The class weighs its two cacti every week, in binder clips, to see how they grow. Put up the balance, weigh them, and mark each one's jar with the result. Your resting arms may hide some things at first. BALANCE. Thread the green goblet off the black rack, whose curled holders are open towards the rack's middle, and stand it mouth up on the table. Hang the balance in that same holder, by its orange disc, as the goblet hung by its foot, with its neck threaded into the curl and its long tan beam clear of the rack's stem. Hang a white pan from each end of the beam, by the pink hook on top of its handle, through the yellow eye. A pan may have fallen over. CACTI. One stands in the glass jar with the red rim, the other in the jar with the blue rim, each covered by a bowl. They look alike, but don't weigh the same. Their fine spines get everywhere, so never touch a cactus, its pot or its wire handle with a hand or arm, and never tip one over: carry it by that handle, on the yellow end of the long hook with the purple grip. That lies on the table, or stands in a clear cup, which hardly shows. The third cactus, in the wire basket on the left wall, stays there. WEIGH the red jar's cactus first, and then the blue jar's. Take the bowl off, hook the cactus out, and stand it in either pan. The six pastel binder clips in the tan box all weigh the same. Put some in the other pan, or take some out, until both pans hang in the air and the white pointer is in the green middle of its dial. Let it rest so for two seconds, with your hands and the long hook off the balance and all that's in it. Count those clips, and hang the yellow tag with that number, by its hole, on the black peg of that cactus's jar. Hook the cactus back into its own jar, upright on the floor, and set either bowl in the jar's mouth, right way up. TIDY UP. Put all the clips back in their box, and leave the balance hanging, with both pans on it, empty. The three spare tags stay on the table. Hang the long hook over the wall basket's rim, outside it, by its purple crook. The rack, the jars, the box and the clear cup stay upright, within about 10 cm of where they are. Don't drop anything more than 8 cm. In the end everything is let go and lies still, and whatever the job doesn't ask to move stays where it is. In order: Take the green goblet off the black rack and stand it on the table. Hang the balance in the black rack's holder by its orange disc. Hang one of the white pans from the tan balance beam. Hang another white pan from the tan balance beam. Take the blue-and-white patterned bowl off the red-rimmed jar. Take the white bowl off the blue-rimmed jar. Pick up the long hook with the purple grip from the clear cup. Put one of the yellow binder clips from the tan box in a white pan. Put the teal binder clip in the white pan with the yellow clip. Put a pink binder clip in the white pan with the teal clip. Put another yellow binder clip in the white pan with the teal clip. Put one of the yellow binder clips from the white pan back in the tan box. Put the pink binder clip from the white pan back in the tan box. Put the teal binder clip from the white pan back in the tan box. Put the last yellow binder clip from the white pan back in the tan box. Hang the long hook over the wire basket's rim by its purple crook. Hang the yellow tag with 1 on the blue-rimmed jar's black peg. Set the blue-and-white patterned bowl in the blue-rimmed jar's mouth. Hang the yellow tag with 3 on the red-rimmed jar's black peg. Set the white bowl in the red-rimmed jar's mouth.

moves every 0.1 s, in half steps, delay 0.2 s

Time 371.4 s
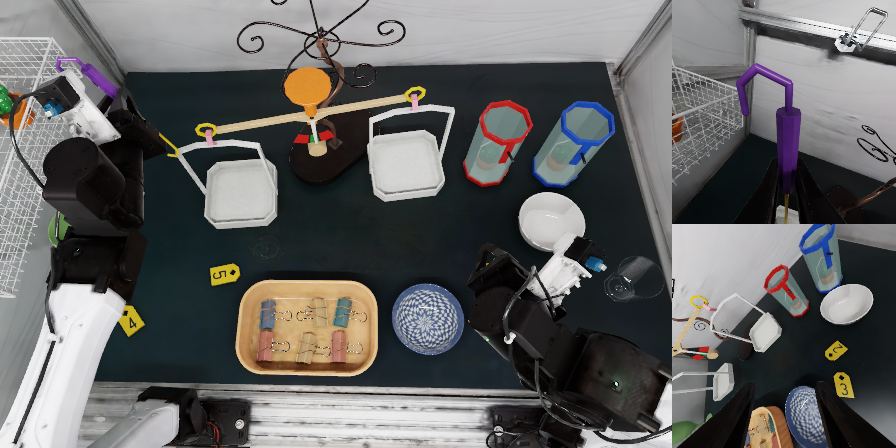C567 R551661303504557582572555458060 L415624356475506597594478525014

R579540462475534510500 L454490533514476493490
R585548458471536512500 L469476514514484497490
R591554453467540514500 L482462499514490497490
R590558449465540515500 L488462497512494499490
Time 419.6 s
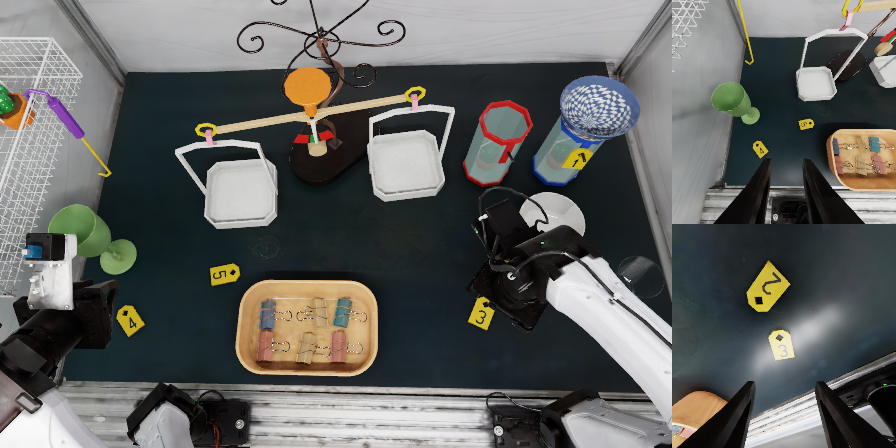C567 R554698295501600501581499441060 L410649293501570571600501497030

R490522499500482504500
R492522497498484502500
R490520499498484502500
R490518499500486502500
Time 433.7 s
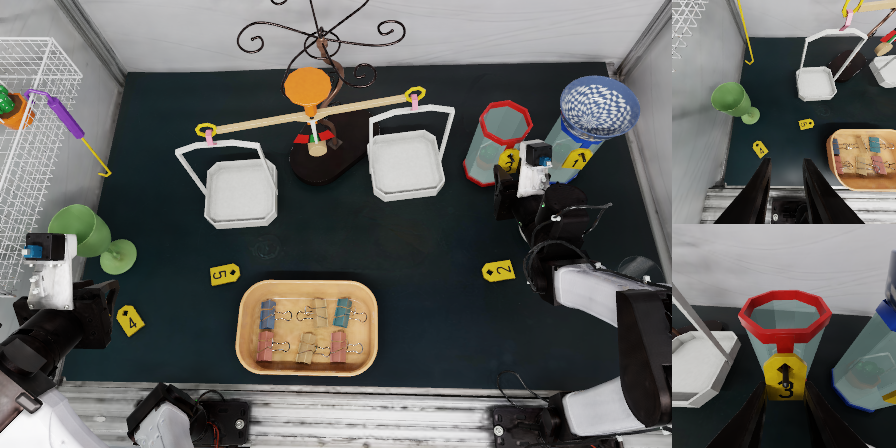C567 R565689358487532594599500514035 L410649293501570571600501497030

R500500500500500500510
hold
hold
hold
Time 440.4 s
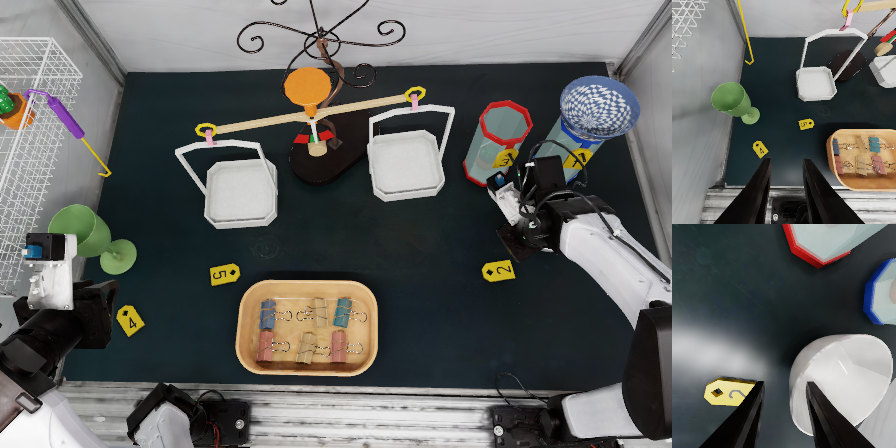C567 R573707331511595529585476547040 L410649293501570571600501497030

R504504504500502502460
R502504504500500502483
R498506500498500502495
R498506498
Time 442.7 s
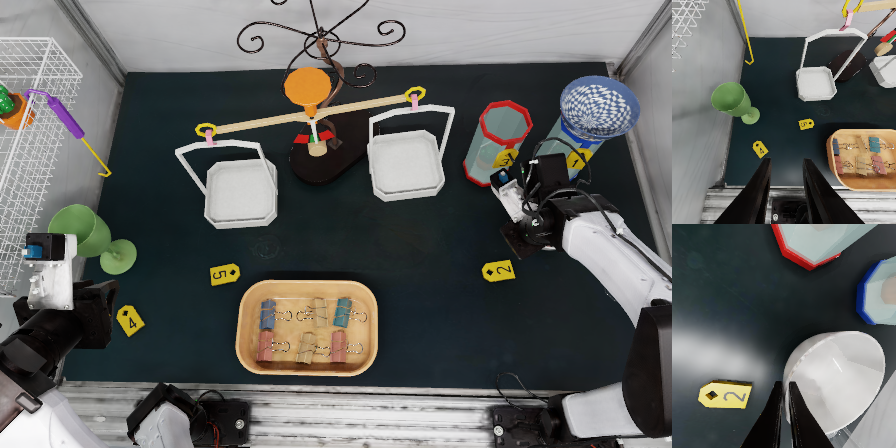C567 R574706331511595528585477547005 L410649293501570571600501497030

R500416506506494498496
R497390510510480495496
R493370509514466495496
R490354503516456495496
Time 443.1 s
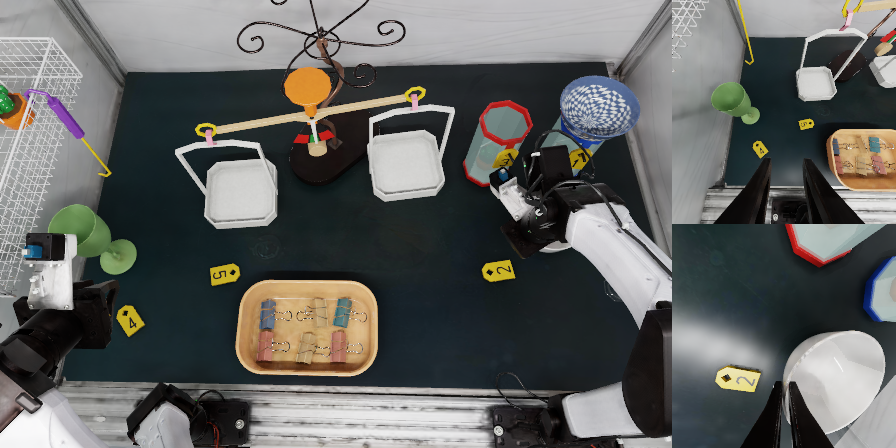C567 R572701330508597523584481551005 L410649293501570571600501497030

R488350497516450493496
R489354485511446489496
R488360477509444487496
R487368481507444489496
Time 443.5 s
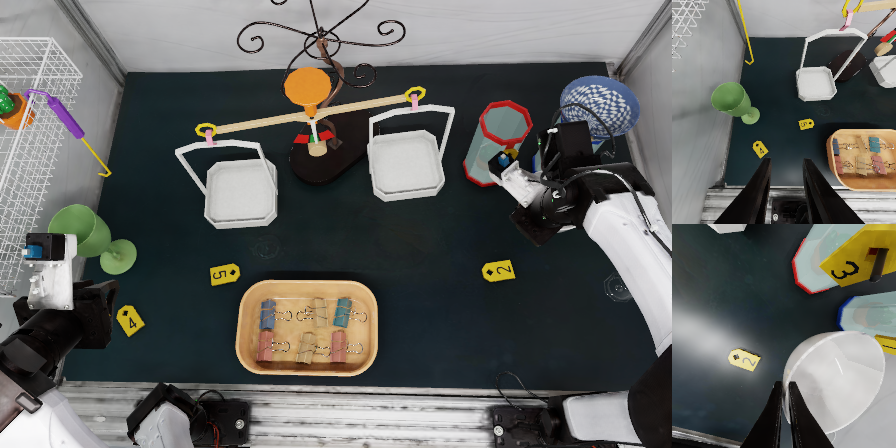C567 R570684331503596528571478567005 L410649293501570571600501497030

R487372487507444491496
R488376503506442500496
R489388515502442504496
R493428509500458504496
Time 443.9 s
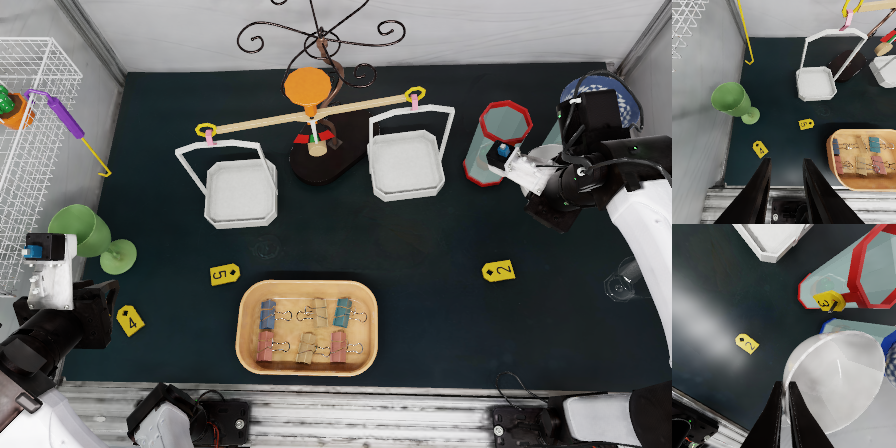C567 R568666331497595530551475583005 L410649293501570571600501497030

R493458492500472502496
R492476477500484500496
R495472482504490500496
R495470492508494499496
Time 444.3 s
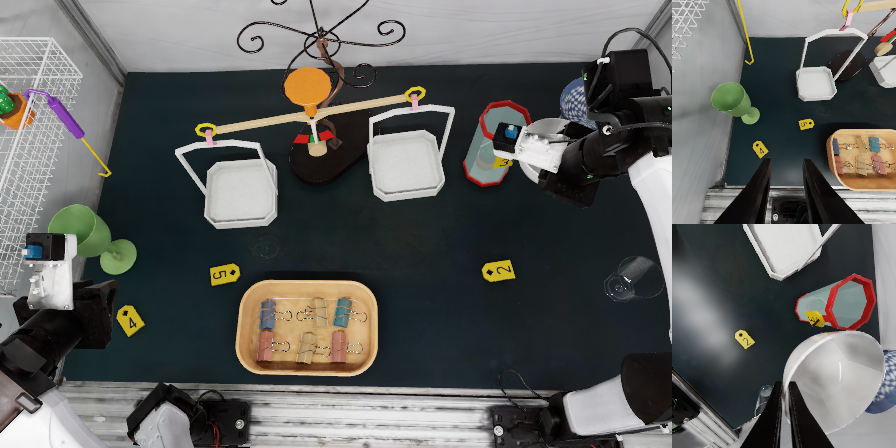C567 R568661334490596526538480590005 L410649293501570571600501497030

R496468496510496499496
R498470498510498499496
R498472500510498499496
R498478498508500499496
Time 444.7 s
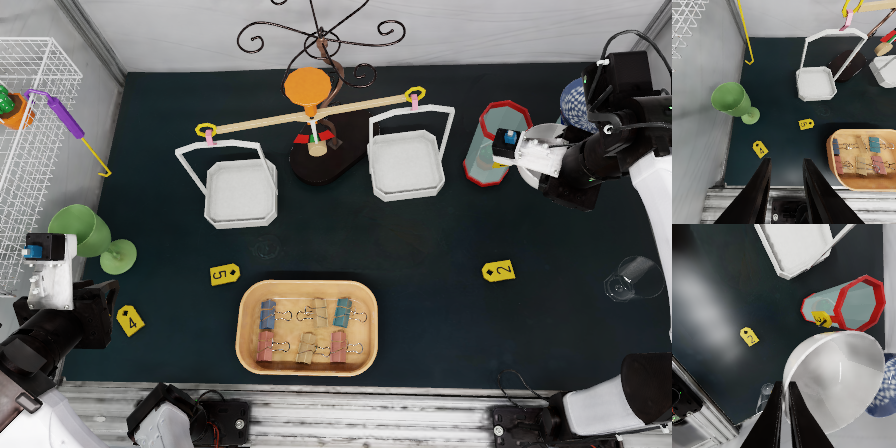C567 R568660333489596526536480591005 L410649293501570571600501497030

R498484498506500500496
R498490498
hold
hold
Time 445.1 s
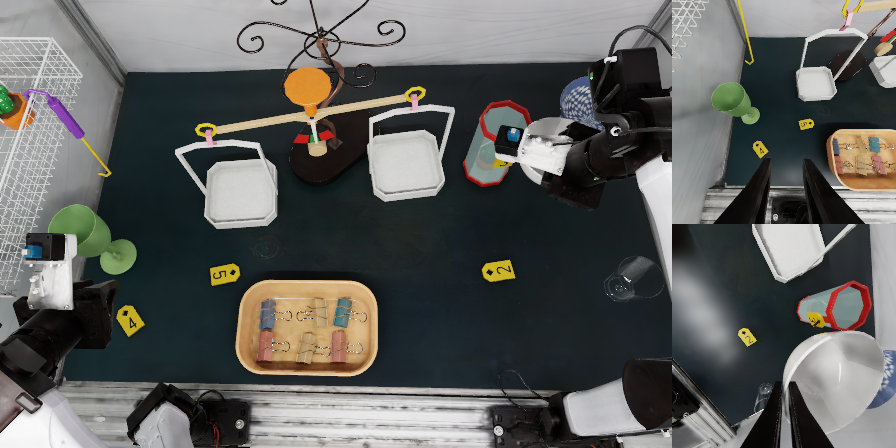C567 R568657333489595529535476591005 L410649293501570571600501497030

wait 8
R492504523502500500496
R483506543504500502496
R475508564
R472514576504502502496
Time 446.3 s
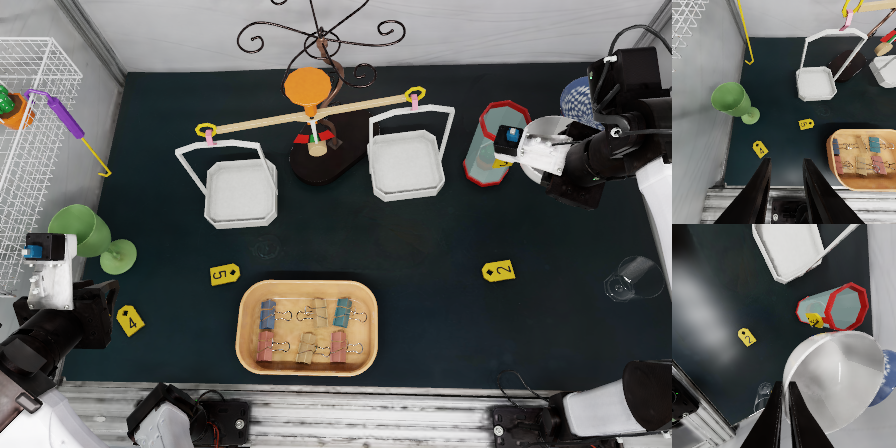C567 R566656335489595530535475590005 L410649293501570571600501497030

R472518580504502502496
R474514578506502502496
R474512576506502504496
R476512576508502503496
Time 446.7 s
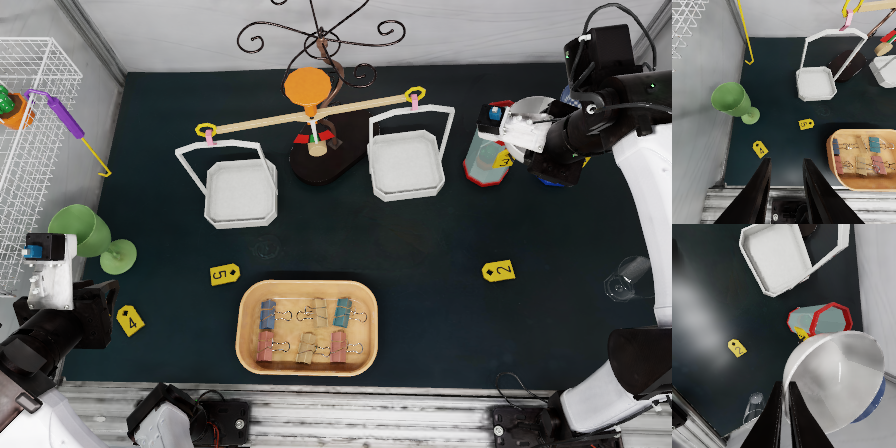C567 R562657345488594532534474590005 L410649293501570571600501497030

R482512555504502502496
R486518549
R487520545
R491522537
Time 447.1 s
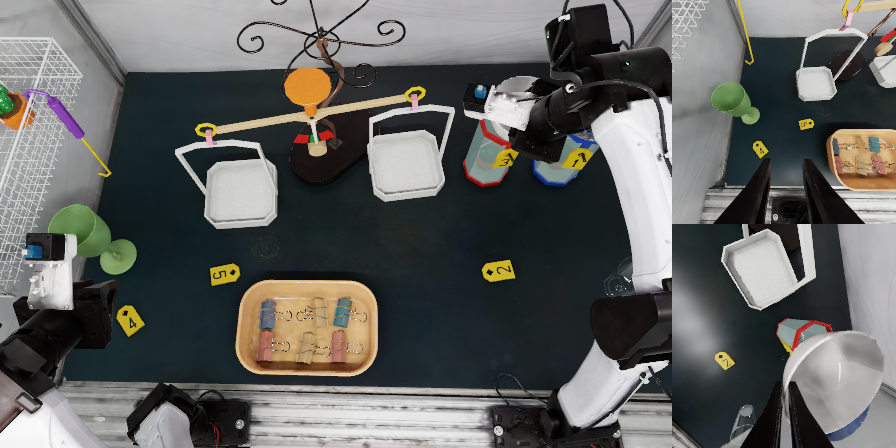C567 R558657354487593535535471589005 L410649293501570571600501497030

R496532528494502500496
R499534520492502501496
R501534520492502499496
R501532516492502499496
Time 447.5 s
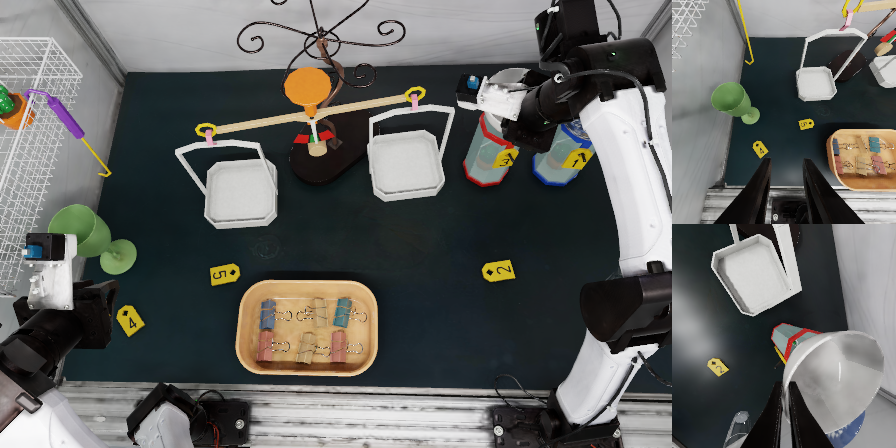C567 R557659358487593535535471589005 L410649293501570571600501497030

R501532512492502499496
R503534508492502501496
R502534506492502501496
R502534506492500501496
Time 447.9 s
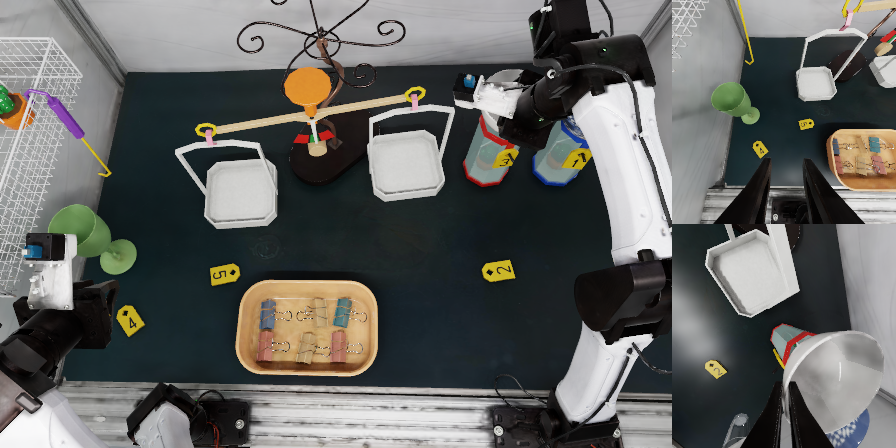C567 R557662360488594533535473590005 L410649293501570571600501497030

R502534506492500501496
R502534506492500501496
R502532506494500500496
R502530506494500500496
R500526506
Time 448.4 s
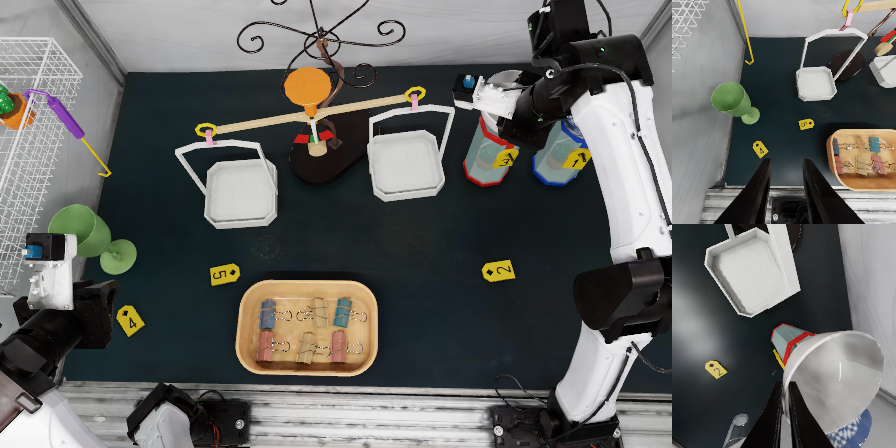C567 R557663360488594532535474590005 L410649293501570571600501497030

R500516506
R500506504
hold
R498496500
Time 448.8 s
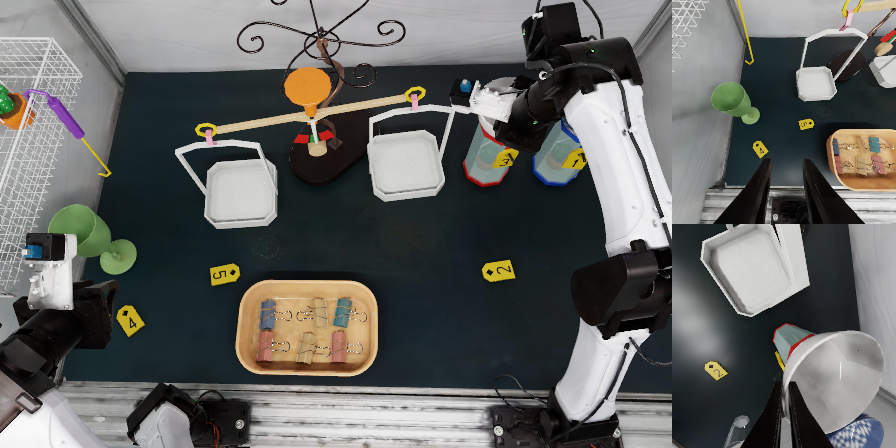C567 R557666360488595530535476590005 L410649293501570571600501497030

R500496498
R500496498
R500496498
R502496498
R502496498
R500496498
R502496498
R502498498
R500500498
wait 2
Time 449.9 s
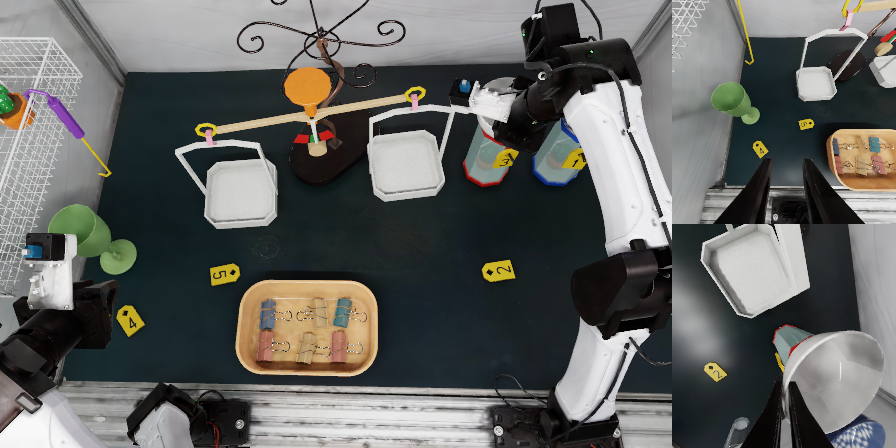C567 R557667360488595530535476590005 L410649293501570571600501497030

R498496496500500500522
R498496496500500500522
R500496496500500500517
R501498492
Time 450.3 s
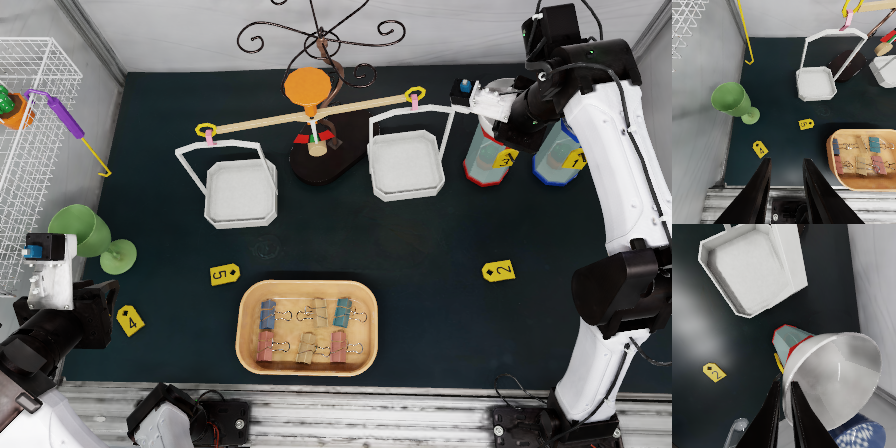C567 R557667361488594531536475590025 L410649293501570571600501497030

R501500492
R502504494
R500506496
R500506496
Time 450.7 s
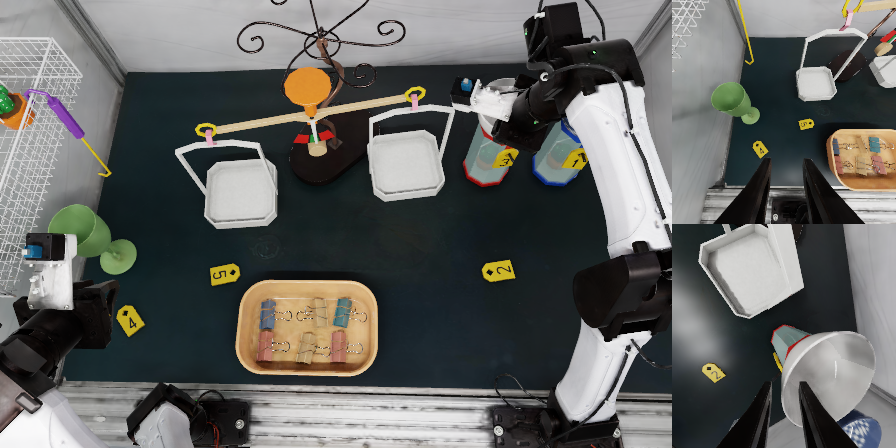C567 R557666361487594532536474590026 L410649293501570571600501497030

R500506496
R502506496
R502506496
R500506498
R500504498
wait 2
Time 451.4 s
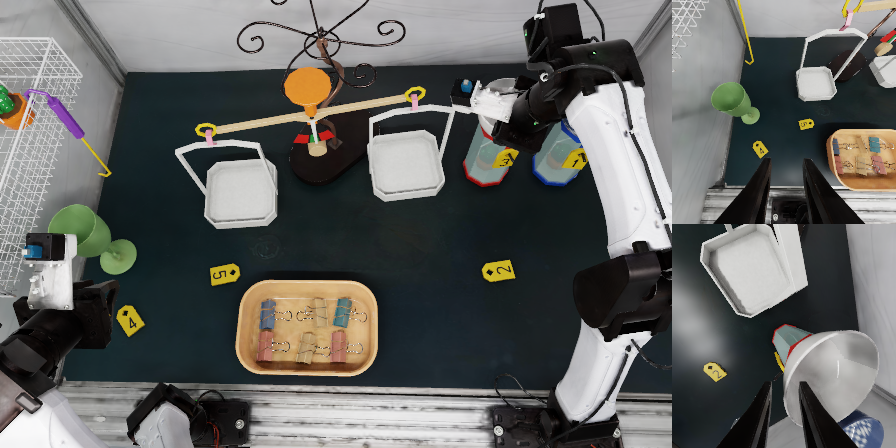C567 R557666360488594531536475590026 L410649293501570571600501497030

hold
R502484496
R503466490
R506450475502506502500
R507446465502510506500
R509454439503522512500
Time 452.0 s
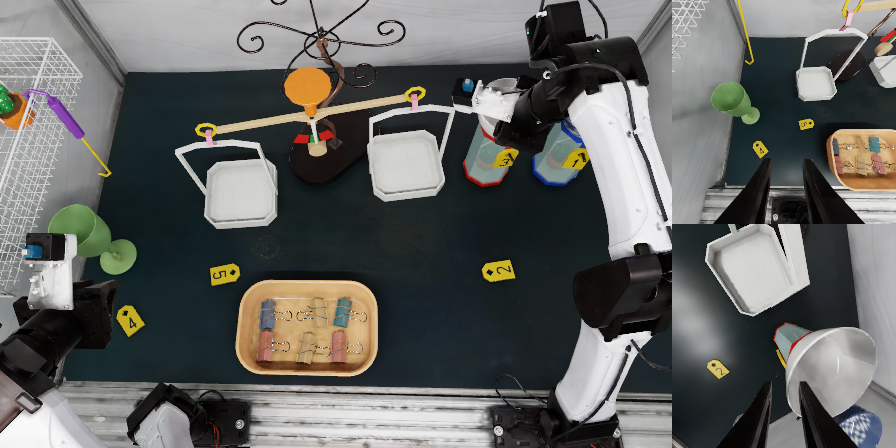C567 R557662358488594531536475590026 L410649293501570571600501497030

R510450423505530518500
R509452431509530517500
R508448445515534519500
R510458449516536521500
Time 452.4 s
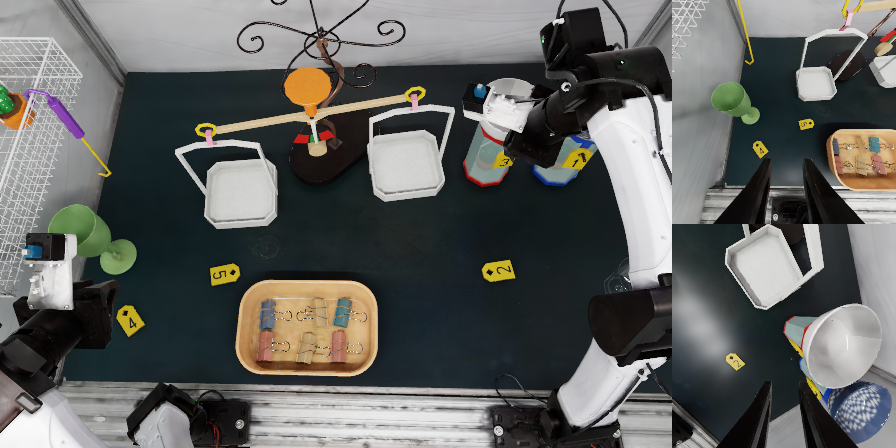C567 R559657346487594531546478586026 L410649293501570571600501497030

R511472457511534519500
R515468455513534519500
R516466451518536521500
R515472455515532519500
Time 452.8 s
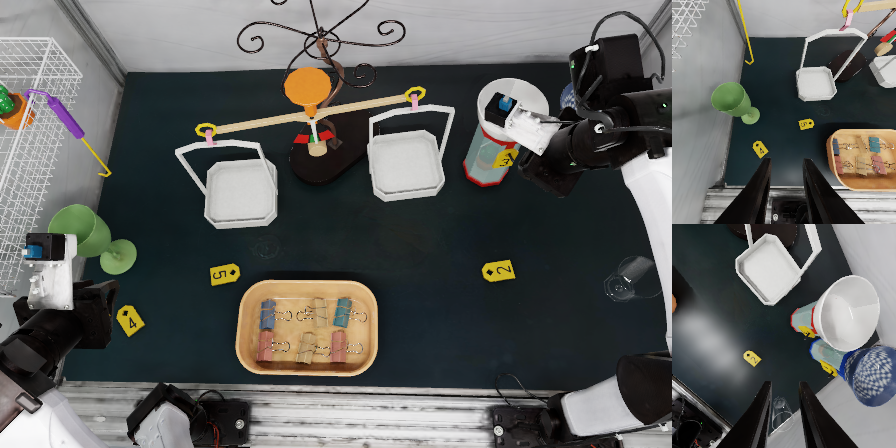C567 R561652336485592537560478577026 L410649293501570571600501497030

R520470450515534519500
R525472452518536521500
R523482456513534519500
R529484454515534519500
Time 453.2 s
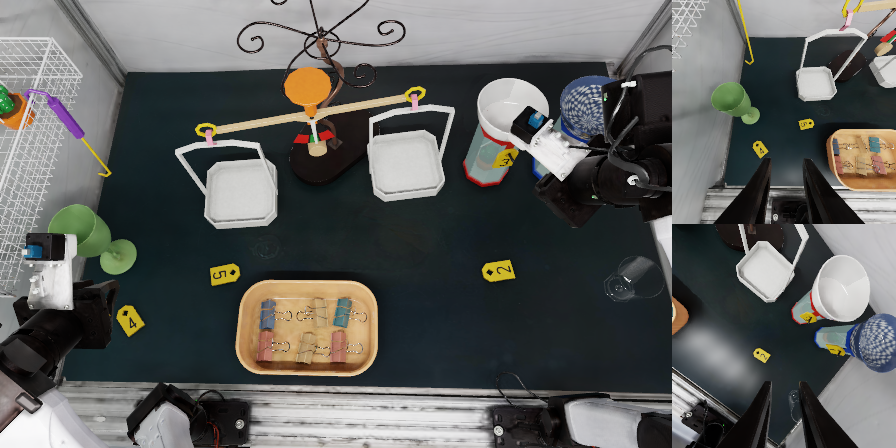C567 R565649325485588544573480565026 L410649293501570571600501497030

R533484453515534519500
R533490457513532517500
R537490455515532517500
R539496453515534517500
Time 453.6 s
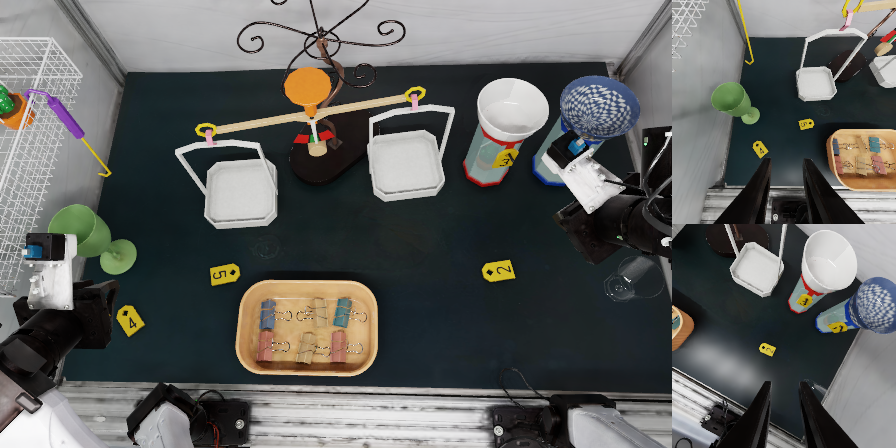C567 R571648314487585551585483550026 L410649293501570571600501497030

R537500461513530515500
R537498459515530515500
R539500461517532517500
R532502470513526515500
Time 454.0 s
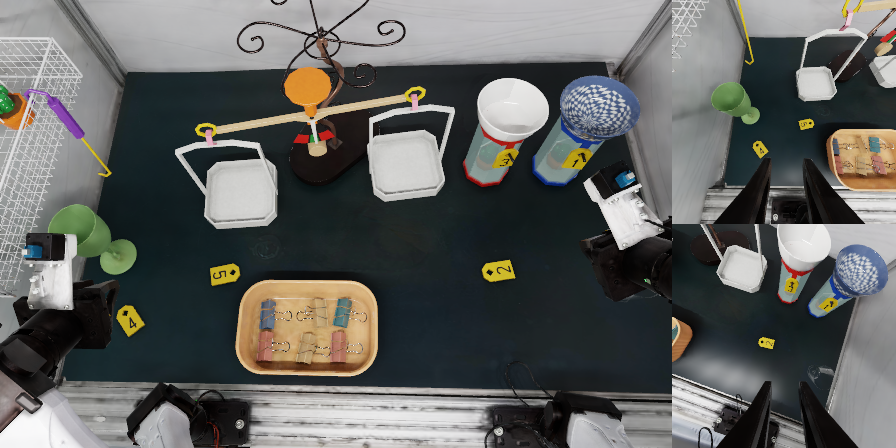C567 R577649304491581558593486534026 L410649293501570571600501497030

R526498472515524513500
R522496476513520513500
R522502476511520513500
R517500485509512511500
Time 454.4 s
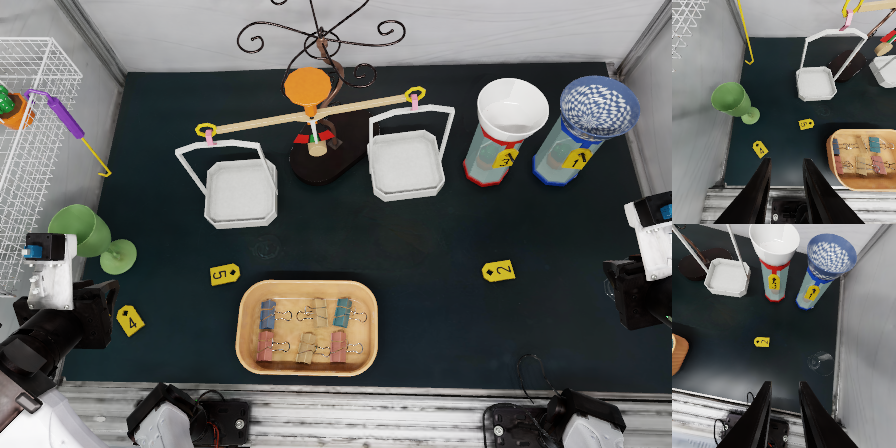C567 R584649296498576565599491513026 L410649293501570571600501497030

R507496487509508509500
R505496490509506507500
R503496490508506505500
R505496490506506506500
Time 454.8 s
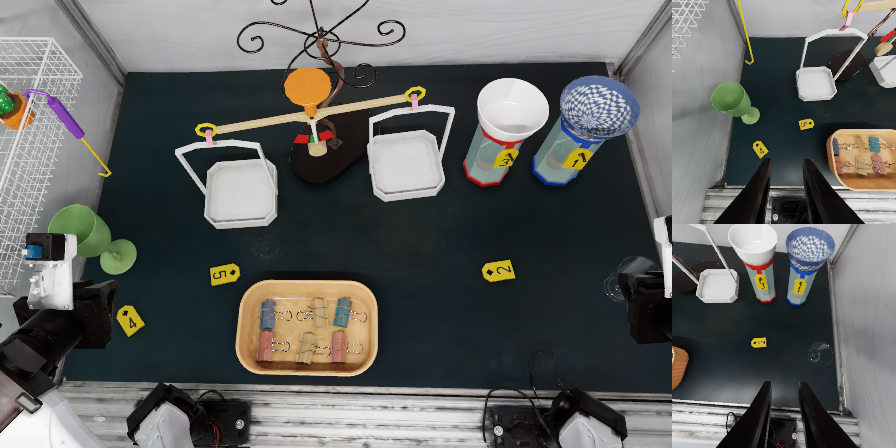C567 R587650293500574567600495505026 L410649293501570571600501497030

R505496492506504506500
R507496491506504506500
R503496492506504506500
R500496496506500504500
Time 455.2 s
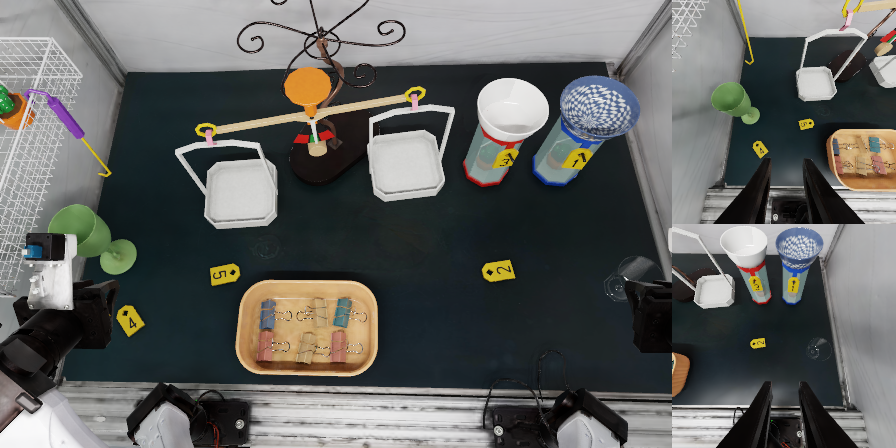C567 R589650290503573569600498498026 L410649293501570571600501497030

R496496502504496502500
R496496504504496500500
R496496506
R498496506
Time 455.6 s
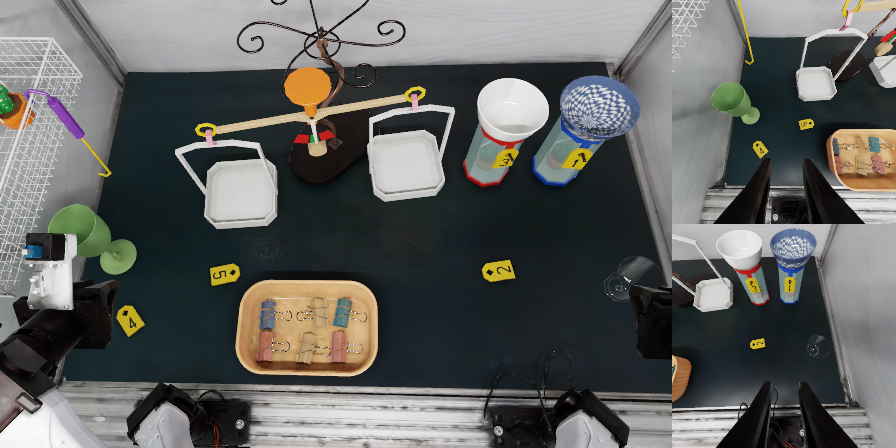C567 R589650289503572570600500496026 L410649293501570571600501497030

R500496506
R500496506
R502496506
R502498506
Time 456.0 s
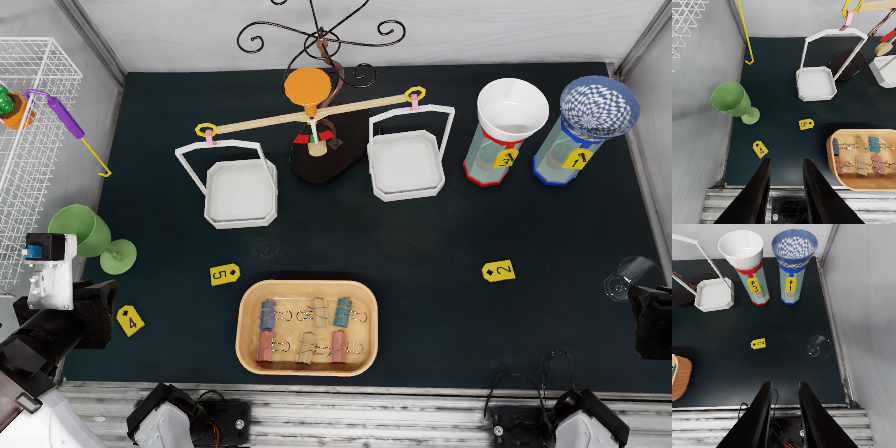C567 R589649289503572570600500496026 L410649293501570571600501497030

R502498504
R502498504
hold
hold
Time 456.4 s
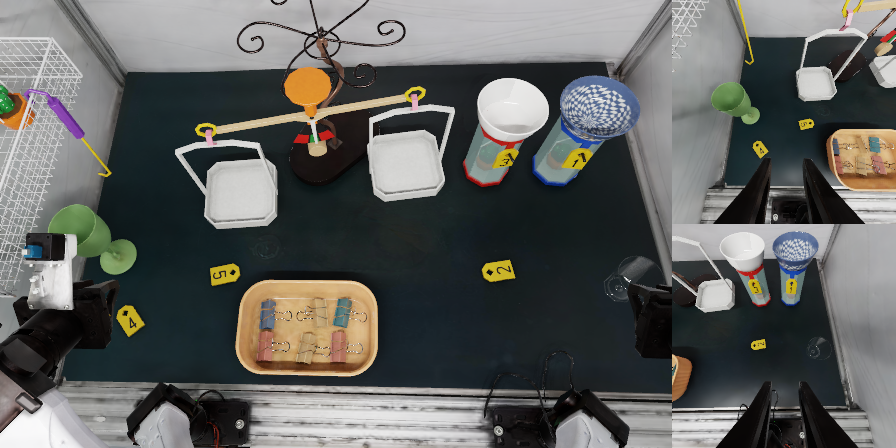C567 R589649289503571570600499497026 L410649293501570571600501497030

hold
hold
hold
hold
